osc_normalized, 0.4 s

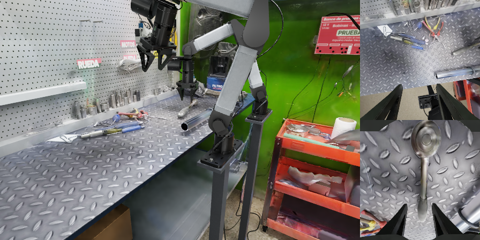R 334 -70 67, 2 1 -100, -97 -24 -2, 50. L 246 282 267, 41 -7 -91, -17 -99 0, 65. Camera -231 826 352, 53 -77 -36, -83 -56 0

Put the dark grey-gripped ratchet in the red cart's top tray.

[-0.004, -0.004, -0.168, 0.011, 0.002, 0.004, -0.09, 0.000, 0.000, 0.000, 0.000, 0.000, 0.000, -0.41]
